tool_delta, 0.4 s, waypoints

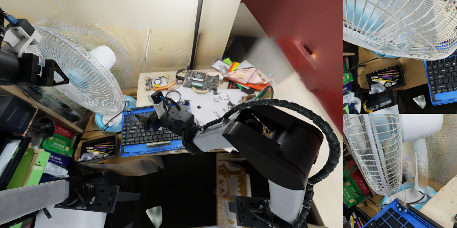R -118 478 304, -81 13 58, 59 17 79, 93. L -345 277 276, 3 89 45, 100 -1 -6, 93. Camera 588, -3 86 50, 100 4 0

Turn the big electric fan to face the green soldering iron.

R502483537513515493500
